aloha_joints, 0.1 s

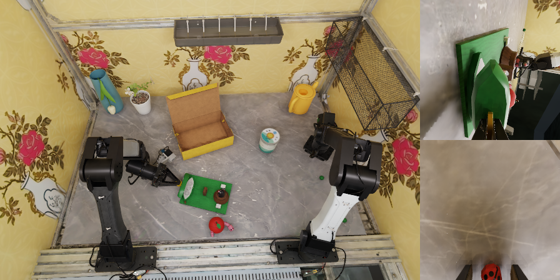R joints -16 111 68 -29 8 22, 382 -442 15, 24 -22 -95, -64 -77 2, 33. L joints -2 125 66 -66 65 38, 262 143 44, -27 -90 -34, -10 -33 94, 4. Camera -122 11 919, 55 0 -84, -3 -100 -2
[-0.041, 2.188, 1.157, -1.151, 1.140, 0.661, 0.04, -0.287, 1.944, 1.183, -0.512, 0.134, 0.389, 0.37]

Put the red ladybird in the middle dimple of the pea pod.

[-0.041, 2.188, 1.157, -1.151, 1.140, 0.661, 0.00, -0.287, 1.944, 1.183, -0.511, 0.133, 0.389, 0.31]
